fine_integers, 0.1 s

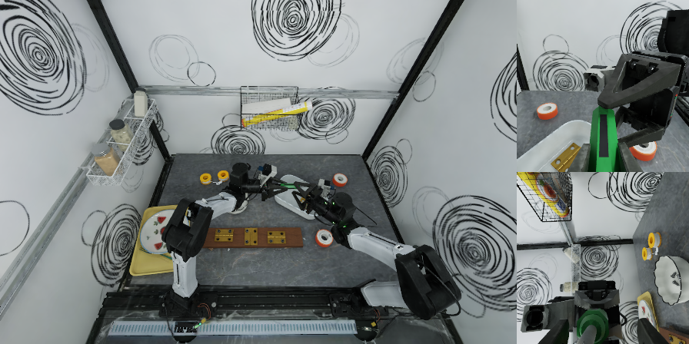R 354 -87 230, 70 71 -4, -5 -1 -100, 54. L 362 -40 235, 1 -100 -1, -100 -1 3, 21. Camera -122 74 900, 64 -2 -77, 0 -100 2
35407,-8683,22978,-15126,6496,-5754,5431,36232,-4019,23513,12348,-11919,11888,2101

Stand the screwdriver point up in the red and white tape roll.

35645,-8477,23899,-14925,6238,-5980,5496,36221,-4029,23520,12368,-11907,11913,0
